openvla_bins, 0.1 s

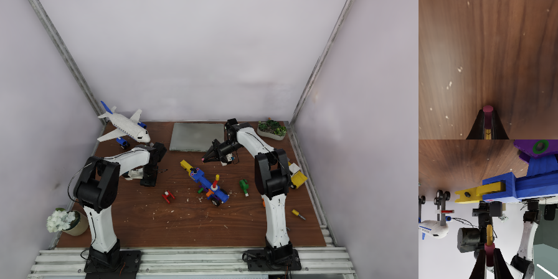R -17 89 893, -85 48 24, 26 75 -61, 10. L -291 212 961, -25 62 75, 0 -77 64, 10. Camera 896, 1 -63 -78

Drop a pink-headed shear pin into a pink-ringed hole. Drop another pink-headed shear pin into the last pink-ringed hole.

126 128 127 127 126 128 0 128 128 128 128 128 128 0
